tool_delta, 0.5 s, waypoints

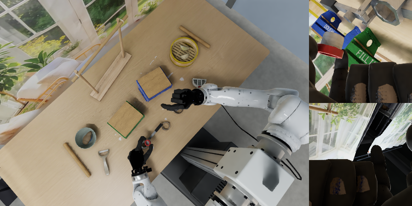R 62 885 165, -80 42 -43, 49 87 -5, 36, tips -11 -130 179, -4 -186 184, 3 -140 115, 13 -136 104, 23 -130 90. L -23 1039 3, 69 19 70, -72 12 68, 28, tips -28 132 183, -26 182 185, -9 137 114, 2 136 103, 13 133 91. Camera 1130, 1 98 20, 100 -1 0

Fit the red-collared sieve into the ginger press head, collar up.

R500500500500500500503t500500500i500500500 L521493486498515507478t500500500i500500500
